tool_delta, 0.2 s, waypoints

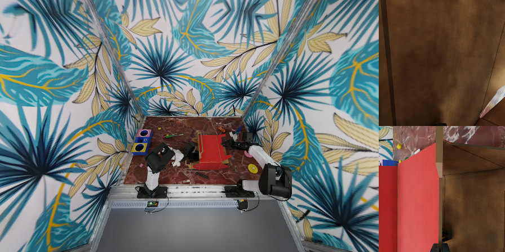R 276 741 415, -74 53 41, 59 81 1, 2. L 114 876 348, 78 62 5, 62 -78 10, 0. Camera 890, 1 78 63, 100 -2 0

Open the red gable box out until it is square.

R494499500501498498498 L515491502505507496500
